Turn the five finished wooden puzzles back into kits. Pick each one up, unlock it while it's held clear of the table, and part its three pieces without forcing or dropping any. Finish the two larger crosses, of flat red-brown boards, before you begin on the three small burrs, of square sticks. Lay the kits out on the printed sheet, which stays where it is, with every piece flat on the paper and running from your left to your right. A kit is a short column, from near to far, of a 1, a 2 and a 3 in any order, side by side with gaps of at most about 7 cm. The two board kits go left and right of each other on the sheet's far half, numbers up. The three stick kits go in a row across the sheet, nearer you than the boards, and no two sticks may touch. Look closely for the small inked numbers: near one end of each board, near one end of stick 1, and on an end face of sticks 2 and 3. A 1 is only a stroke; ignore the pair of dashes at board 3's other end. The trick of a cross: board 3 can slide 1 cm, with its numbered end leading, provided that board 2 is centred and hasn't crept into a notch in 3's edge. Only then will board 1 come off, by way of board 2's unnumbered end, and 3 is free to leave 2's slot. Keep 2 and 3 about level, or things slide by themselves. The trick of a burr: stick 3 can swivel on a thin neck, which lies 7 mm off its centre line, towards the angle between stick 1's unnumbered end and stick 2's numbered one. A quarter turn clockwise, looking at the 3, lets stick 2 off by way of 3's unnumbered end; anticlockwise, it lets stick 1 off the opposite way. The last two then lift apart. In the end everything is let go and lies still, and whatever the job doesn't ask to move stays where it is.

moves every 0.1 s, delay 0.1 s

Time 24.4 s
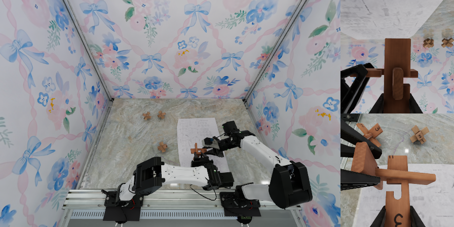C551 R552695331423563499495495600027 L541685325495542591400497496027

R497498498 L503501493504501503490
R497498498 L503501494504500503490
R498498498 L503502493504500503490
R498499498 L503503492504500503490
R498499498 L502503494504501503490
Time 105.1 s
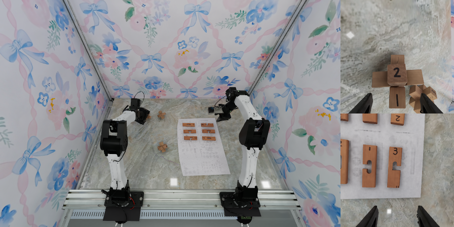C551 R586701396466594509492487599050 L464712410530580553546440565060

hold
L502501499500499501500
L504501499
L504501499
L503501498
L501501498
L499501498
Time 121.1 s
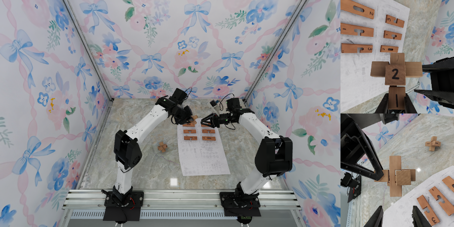C551 R550672367408536513531552579037 L538668366564575513574434515018

L500506500
L500506501
L500506501
L500505501
L500504501
L501503501
L501502502
L501502501
L501502501
L500502501
L500503501
L500502501
L500502501
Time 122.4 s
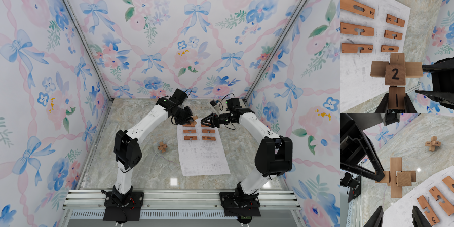C551 R550672367408536513531552579037 L538669366564576513574435515018

R497502500500499499516 L500503501
R493503501500499498516 L500502501
R486506501500498498509
R482508503500499497500
R481511506
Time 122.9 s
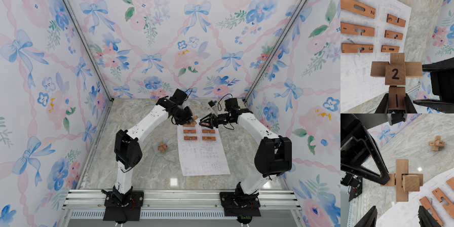C551 R547672366407536510529552580053 L538669366564576513574435516018

R482514508
R487515509499502498500
R491516508498503498500
R496514507498503498500
R499511506499503498500
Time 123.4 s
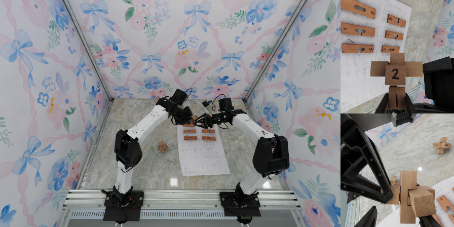C551 R540673367408537509529551581053 L538669367564576513574435516018

R499510505
R500509505
R500509504
R500508504
R500507503
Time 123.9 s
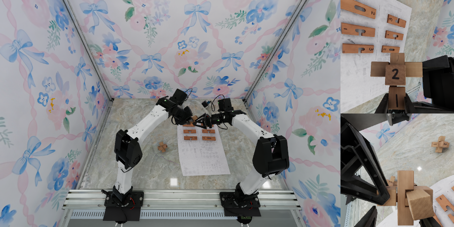C551 R540675368408538510530551581053 L538669367564576513574435516018

R500505502
R501503501
R501502500
hold
hold
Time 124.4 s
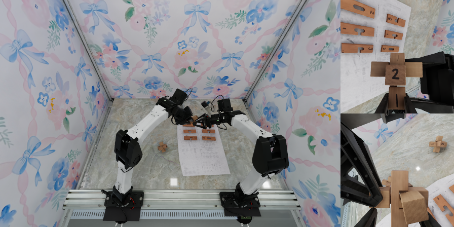C551 R540676369408538511531550581053 L538669366564576513574435515018

hold
R501501499499500500463
R501501499499500500463
R501501499499500500480
hold
hold
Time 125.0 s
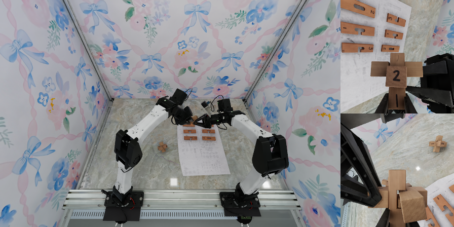C551 R540676368408539511531550580018 L538669366564576512574435516018

hold
R500500499500499500491
R500500499500499500491
R500500499500500500491
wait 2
R501496499
R502494498
R502493498
R503491498
R505488498
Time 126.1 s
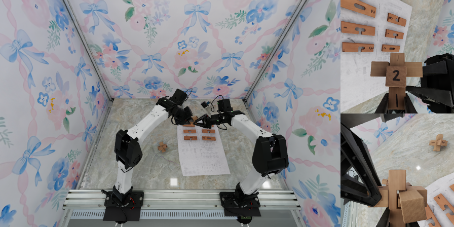C551 R540676368408539511531551580018 L538669366564576512575435516018

R505488499
R506486500
R507485501
R507485502
R508484502
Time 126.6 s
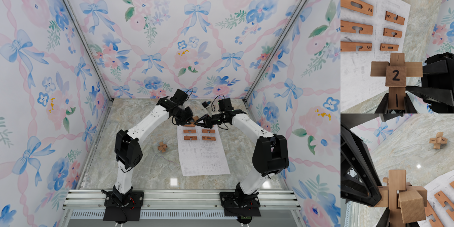C551 R541676368409540510532552579018 L539669365565575512574434515018

R508484502 L498501500
R507486502 L497502500
R507486502 L497502500
R507486502 L497502500
R505486502502499502490 L498502500
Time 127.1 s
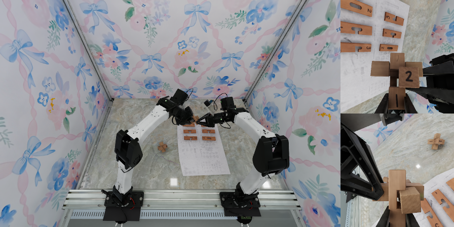C551 R544673368409540511532552579018 L539669366565575512574434514018

R506486502502499502490 L498502499
R506486502502499502490 L498501499
R506486502502499502490 L498501499
R506487503 L499501499
R507487503 L499501499
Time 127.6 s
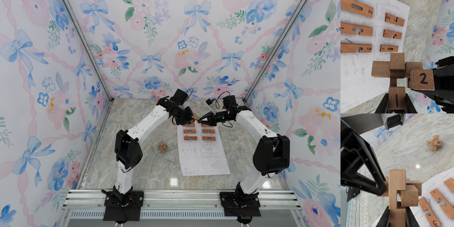C551 R546671368409540511532551580018 L539669366564576513574434514018

R506488503 L499501498
R504489503 L499501498
R502490502502499502490 L499501498
R501491502502499502490 L500501498
R501491502502499503490
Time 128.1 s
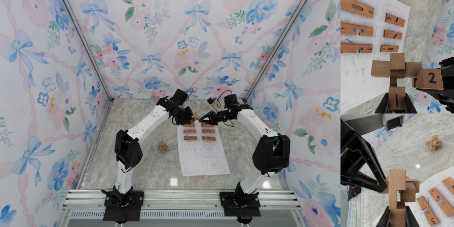C551 R547670369409541510532551580018 L539669366564576513574435515018

R501491502502500503490
R500492502
R499493502
R499494502
R499495502
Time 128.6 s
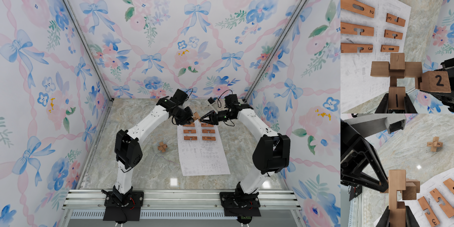C551 R548669369408539510530552580018 L538669366564576513574435515018

R500497501
R500498500
hold
hold
hold
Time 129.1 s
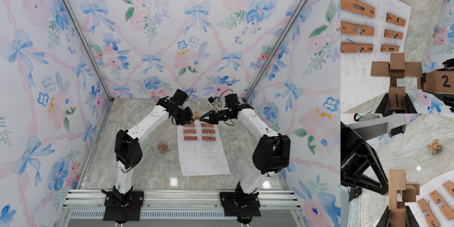C551 R548668369408538510530551580018 L538670366564576512574435515018

hold
R504497499
R507495500
R520497494502499497490
R530500488505499495490
R541515473508497489490 L499502497500502499490
R546526460510496485490 L499504495501504498490
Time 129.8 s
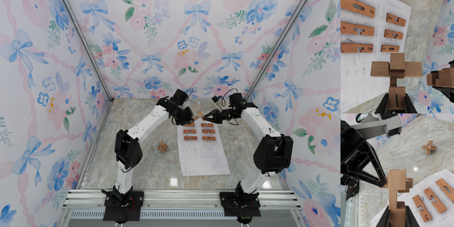C551 R554667370409539514533547582018 L538670366564576512575435515018

R547541450513493479490 L498509490503509496490
R546551448515490474490 L499507489506513492490
R541562451517484468490 L498510485510518488490
R537570455518480464490 L498511483513522485490
R533575456517474461490 L499513480516524482490
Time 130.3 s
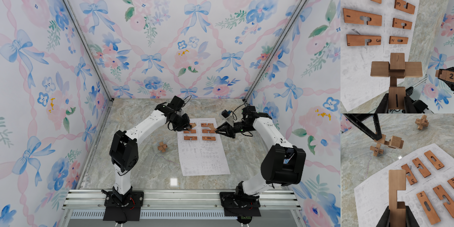C551 R572682354420558517536523590018 L534679359566575503575434509018

R533576459517470458490 L502512480518526480490
R533571461514468461490 L503511481520526479490
R533567461510467464490 L503510481521526477490
R527558468504473472490 L503509481522525476490
R522552475499479480490 L502509480523525476490
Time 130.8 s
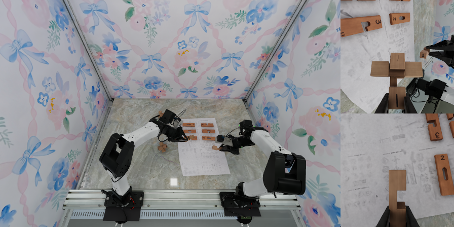C551 R582707338446584507509497600018 L530693347577563491561423483018

R515543484496486487507 L503504483522523477490
R509539488493491492500 L503500486521520478490
R506531489493494495500 L504495491519516481490
R504523489494495496500 L504493494516512484490
R503515488495496497500 L504490499512509487490
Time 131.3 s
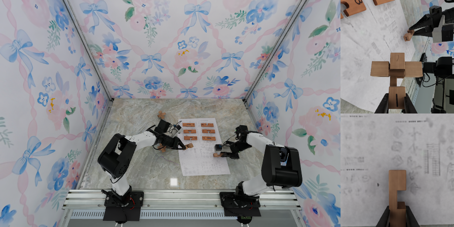C551 R586720336456590501496497600018 L527701338585550483540418459018

R502512487494497497500 L504489502509506490490
R502511485493497497509 L503489503506504493490
R502510484493498497500 L503492502505503494490
R501510484493498497500 L502493501504503495490
R501510484493498497500 L502493501503503496490
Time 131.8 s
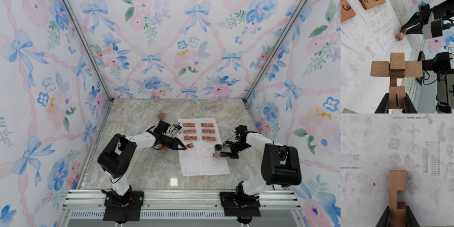C551 R586721337456590501496496600018 L528700338587546482533418453018

R501508486493498498500 L501494501502502497490
R501506488494498499514 L501496501502502498490
R501506488495498499500 L501497501
R501504490495499499496 L501498501
R500501493497499499490 L501498502
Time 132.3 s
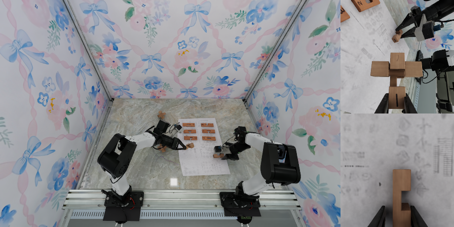C551 R587723335457590497494500600029 L528698338588543481529419450018

R500501494498500499494 L501499502
R500501495 L501499502
R500501495 L501499502
R500501495 L501499502
R500501495498500500520
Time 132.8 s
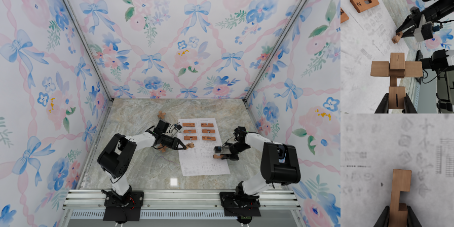C551 R586723334458591497493501600021 L528698338588543481529419449018

R500500496498500500520
R501501498499500500511
R500501503
R500501504
R500501504
R500495504503500500500
R500489505505500500500
R501475505508500499500
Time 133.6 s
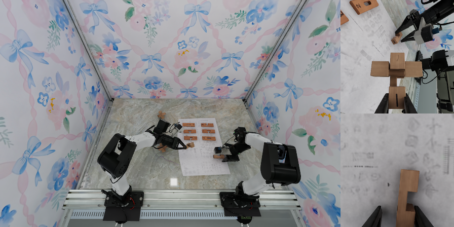C551 R587723332458591494493504600040 L528698338588543481528419449018

R501463506511500499500
R500456508512501500500
R500456510511502501500
R495461512503509505500
R489466513497517509500
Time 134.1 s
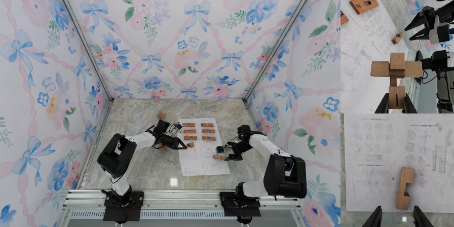C551 R587713331460592500493497600040 L528698338588543481528419449018

R478470515484531515500
R469472517475542520500
R462473519465549522500
R459473519460552523500
R458471520455553521500
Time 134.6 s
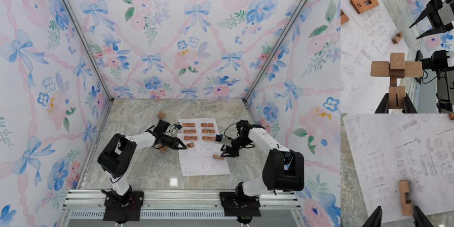C551 R580706333447585493529526592040 L528698338588543481529419449018

R457470520452552520500
R457469521448550518500
R458469521446549516500
R459469521443546514500
R460469521441544512500
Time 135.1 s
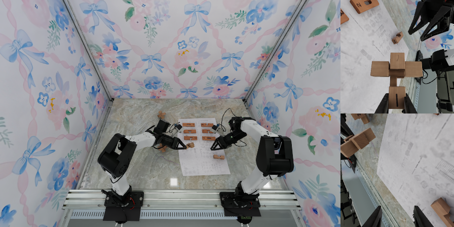C551 R566700337427566482560574529040 L528698338588543481529419449018

R460469521439541510500
R461469521439538509500
R463473519447532508500
R465477517456526507500
R472483514471518506500
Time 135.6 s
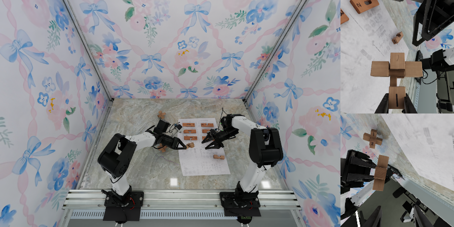C551 R552694340415546475552567447040 L528698338588543481529419449018

R477487515485513506500
R486490515494509506500
R491491514499506506500
R494490514503505506500
R495490513504504506500
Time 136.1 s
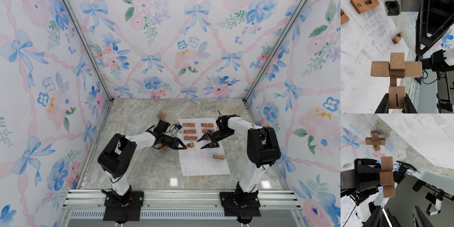C551 R546693341412540475545553428040 L528698338588543481529419449018

R496491512505503506500
R496490511505502506500
R497491510505502505500
R498493508504501503500
R499494506504501502500
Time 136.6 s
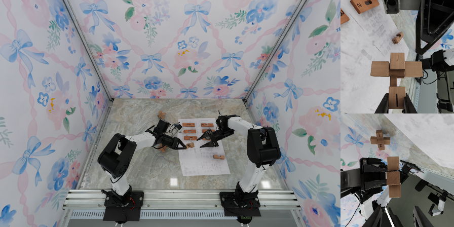C551 R545692342410537478541556428040 L528698338588543481529419449018

R499496504
R500497502
R500498501
R500498500
hold
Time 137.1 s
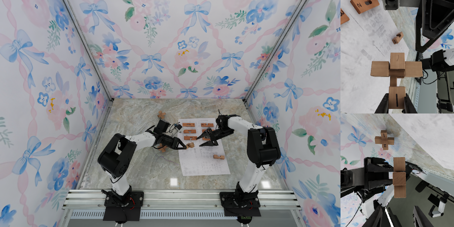C551 R545691344409536479540558429040 L528698338588543481529419449018

hold
hold
hold
hold
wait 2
R498502498500500500511
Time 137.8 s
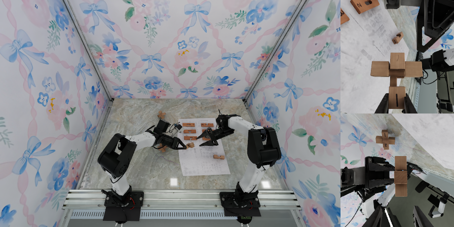C551 R545691344409536479540558429040 L528698338588543481529419449018

R495504497501500500511
R488508494501499500507
R482511490
R479513491
R479512494
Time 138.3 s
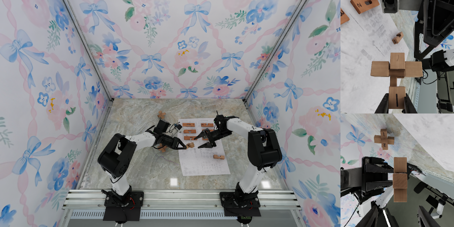C551 R541692342410537479541559431051 L528698338588543481529419449018

R484509498
R487506500
R493504501
R496503500
R498503499
